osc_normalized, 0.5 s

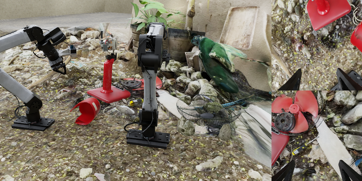R 347 -294 253, 46 0 -89, -1 -100 -1, 88. L 170 197 256, 53 -11 -84, -72 -57 -39, 69. Camera -841 -418 622, 89 19 -41, 21 -98 0

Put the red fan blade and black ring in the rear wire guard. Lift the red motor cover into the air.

[0.221, 0.147, -0.156, -0.008, 0.007, -0.027, -0.74, -0.240, -0.304, -0.106, 0.258, -0.082, -0.497, -0.24]
